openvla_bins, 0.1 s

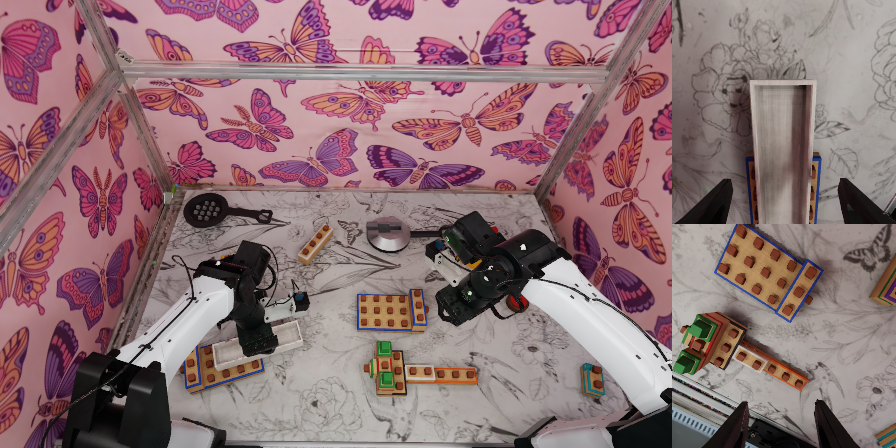R 226 164 748, -13 49 86, 86 -38 35, 48. L -150 232 825, 17 59 79, 30 74 -61, 77. Camera 879, 1 -64 -77

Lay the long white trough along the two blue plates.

128 128 128 128 128 128 132 128 128 128 128 128 128 211
